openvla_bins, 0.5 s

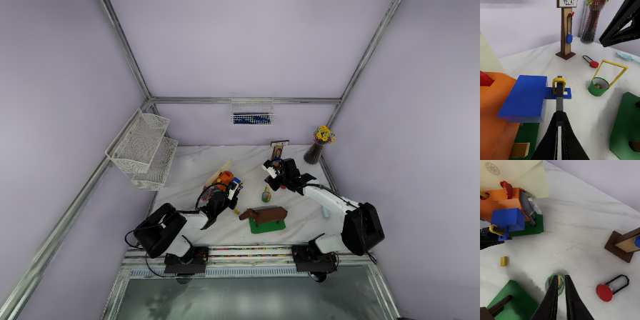R 150 109 863, -50 9 86, 70 -54 46, 8. L -17 179 871, 58 -32 75, 78 48 -39, 6. Camera 892, 1 -63 -77

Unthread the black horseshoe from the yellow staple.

128 128 128 128 128 128 21 122 131 123 128 127 128 0
